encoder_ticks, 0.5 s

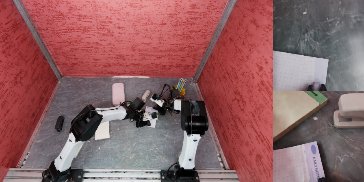R joints -1 118 66 -13 -43 -54, 433 -205 25, 33 65 -68, 89 -45 0, 0. L joints -48 134 95 -18 28 38, 308 -157 25, -4 -67 -74, -100 7 -1, 8. Camera -118 -63 884, 63 -1 -77, 1 -100 2
2038,3388,2803,1905,1561,1433,0,1502,3570,3129,1842,2371,2477,8

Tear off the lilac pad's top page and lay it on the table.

2033,3390,2782,1907,1580,1431,0,1508,3554,3222,1716,2374,2485,0
